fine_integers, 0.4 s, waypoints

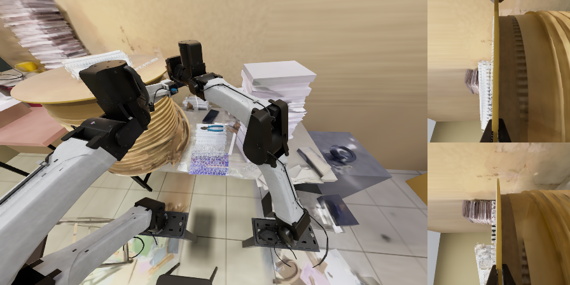R 486 232 403, 67 75 0, -1 1 -100, 5. L 308 278 406, 88 48 -1, -1 1 -100, 5. Camera -66 -4 566, 66 8 -74, 7 -100 -3
48619,23221,40256,-14924,5823,-5559,530,30826,27840,40606,-14028,8502,-8237,522

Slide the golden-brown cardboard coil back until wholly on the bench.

51208,20809,41456,-14540,6092,-5991,48,33060,24799,41606,-13493,9004,-9280,33
